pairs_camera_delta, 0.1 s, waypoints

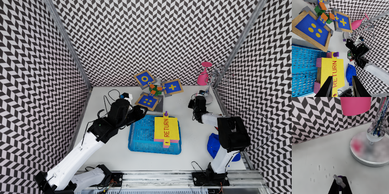R 371 26 1005, 18 -39 90, 96 27 -7, 6. L -13 71 684, 62 -19 76, 65 -41 -63, 34. Camera 905, -1 -63 -78

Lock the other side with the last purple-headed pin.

R: position x=-26 y=-5 z=-49 rotation rx=+6.1 ry=-5.3 rz=+2.4 grip=-6 | L: position x=+13 y=+8 z=-20 rotation rx=+5.2 ry=+5.2 rz=+1.5 grip=+1
